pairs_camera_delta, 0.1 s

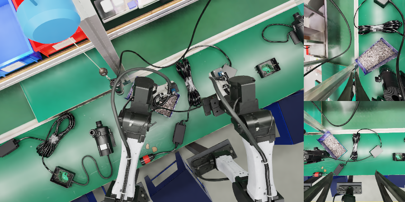R 219 -22 780, -19 -32 93, 91 -40 5, 92. L -6 -54 830, 19 -47 86, 37 85 38, 3. Camera 1087, 0 -10 -100

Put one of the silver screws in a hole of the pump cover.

R: position x=+0 y=+0 z=+0 | L: position x=+31 y=+39 z=-62 rotation rx=+4.0 ry=+7.9 rz=-5.9 grip=-3
